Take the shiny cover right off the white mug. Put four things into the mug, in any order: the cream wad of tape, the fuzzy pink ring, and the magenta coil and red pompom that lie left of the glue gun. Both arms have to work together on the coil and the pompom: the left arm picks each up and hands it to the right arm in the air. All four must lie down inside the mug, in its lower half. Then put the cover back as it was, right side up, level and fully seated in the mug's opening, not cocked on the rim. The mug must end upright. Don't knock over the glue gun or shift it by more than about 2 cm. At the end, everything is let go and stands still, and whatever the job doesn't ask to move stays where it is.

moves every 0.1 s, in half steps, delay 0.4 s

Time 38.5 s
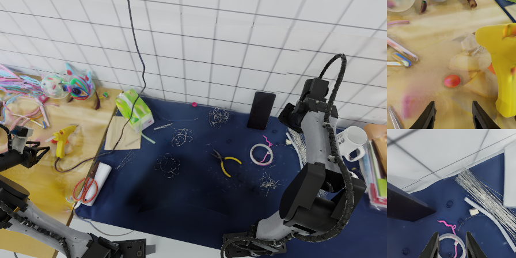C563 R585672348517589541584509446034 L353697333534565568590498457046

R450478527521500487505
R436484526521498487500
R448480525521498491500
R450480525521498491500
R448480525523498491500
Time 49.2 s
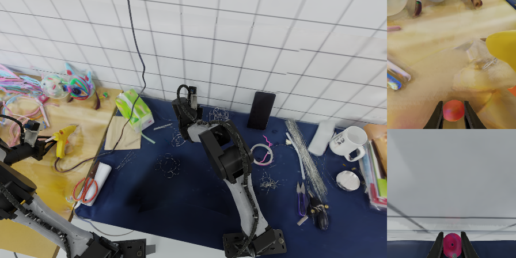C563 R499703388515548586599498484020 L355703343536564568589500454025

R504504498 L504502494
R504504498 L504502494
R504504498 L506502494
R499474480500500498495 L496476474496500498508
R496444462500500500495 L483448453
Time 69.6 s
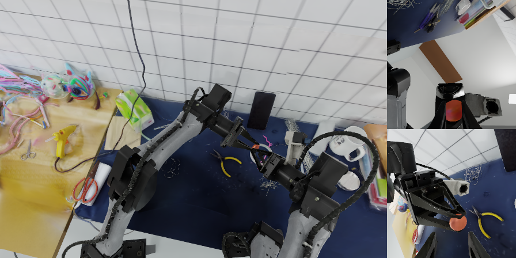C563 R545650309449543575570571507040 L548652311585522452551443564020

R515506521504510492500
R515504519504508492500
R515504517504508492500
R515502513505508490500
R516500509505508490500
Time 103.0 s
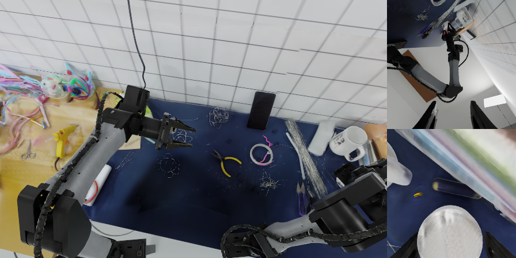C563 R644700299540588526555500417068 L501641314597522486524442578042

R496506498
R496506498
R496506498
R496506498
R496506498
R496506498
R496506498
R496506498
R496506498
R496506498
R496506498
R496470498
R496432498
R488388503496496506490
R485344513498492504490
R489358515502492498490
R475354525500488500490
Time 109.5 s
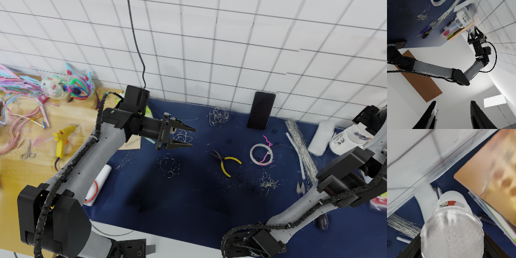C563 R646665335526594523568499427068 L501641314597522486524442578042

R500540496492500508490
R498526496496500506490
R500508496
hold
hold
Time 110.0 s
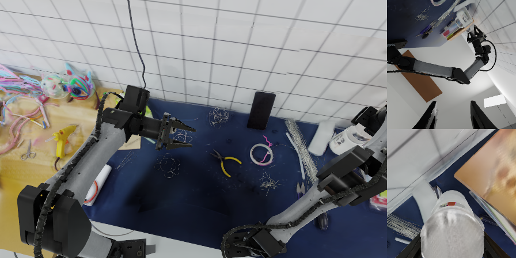C563 R646670335523595521568500427068 L501641314597522486524442578042

R502498502
R504500504
R508502506
R510504509
R510506509
R508506506
R504504504
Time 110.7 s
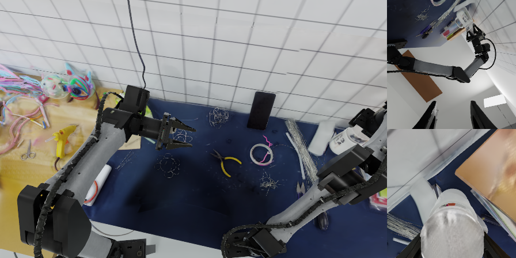C563 R646670335522595521568500427068 L501641314597522486524442578042

R502502502
R504502502
R504502502
R504502502
R502502502
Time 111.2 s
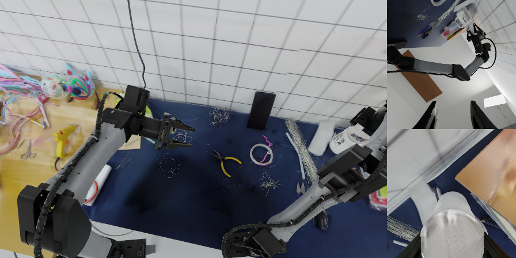C563 R647671336522595520568500427068 L501641314597522486524442578042

R502502502
R502502502
hold
hold
hold
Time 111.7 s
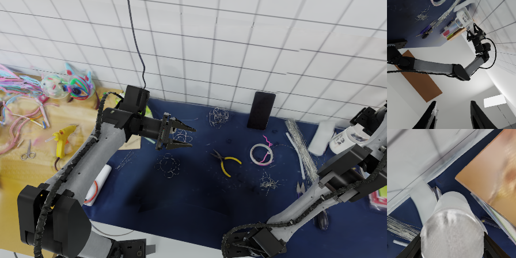C563 R647671336522595520568500427068 L501641314597522486524442578042

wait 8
R502504500500500498509
R500506500
R498508496
R489508489
R481506481494500506500
R479504479494500508500
R481504479492500508522
R479504481492500508522
R481502483494500506512
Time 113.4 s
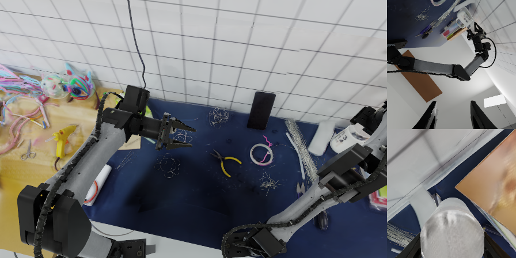C563 R650672338526594523568500427069 L501641314597522486524442578042

R483500483494500506500
R485496483496500504500
R490484491
R489454489
R485422487
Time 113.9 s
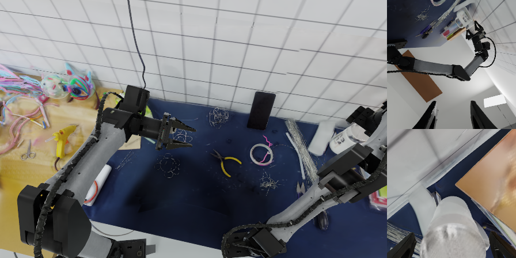C563 R648675336523595521568500427090 L501641314597522486524442578042

R468386470511500487500
R450364457517500479500
R456396461515500483500
R490428491515500483500
R515480513509502490500
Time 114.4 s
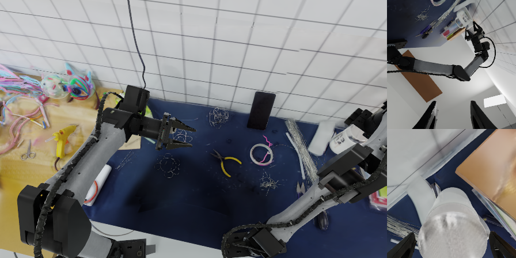C563 R645670334521596520568500427090 L501641314597522486524442578042

R517520515
R515522513
R515522513
R513516513
R510504509
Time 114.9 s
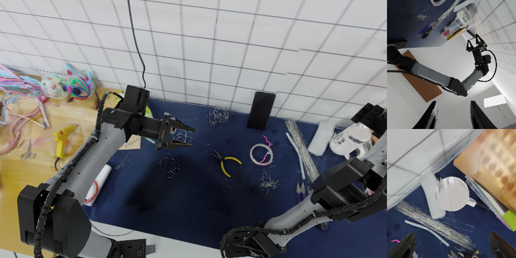C563 R638653328528592526568500427090 L501641314597522486524442578042

R506496506
R504492504
R502492502
R500494502
hold
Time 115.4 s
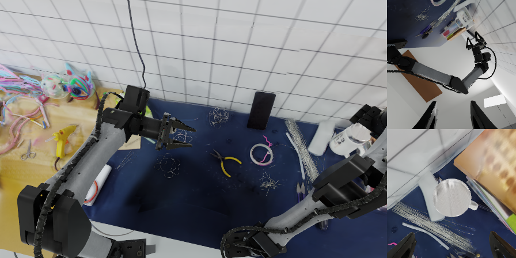C563 R640657329527593525568500427090 L501641314597522486524442578042

hold
hold
hold
hold
hold
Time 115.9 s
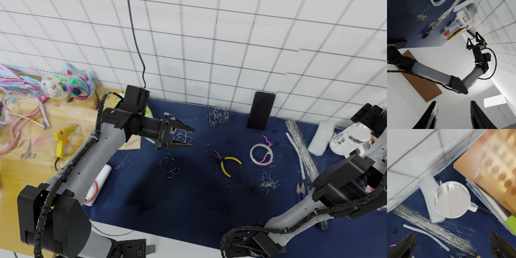C563 R640656329528592526568500426090 L501641314597522486524442578042

hold
hold
hold
hold
hold
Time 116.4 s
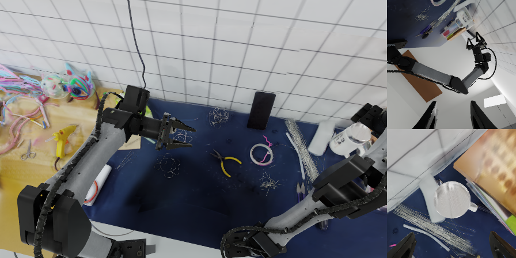C563 R640656329528592526568500426090 L501641314597522486524442578042

hold
hold
hold
hold
hold
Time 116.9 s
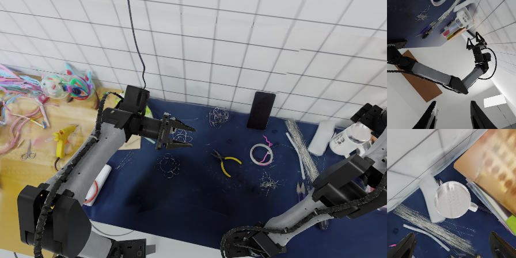C563 R640656330528592526568500426090 L501641314597522486524442578042

done
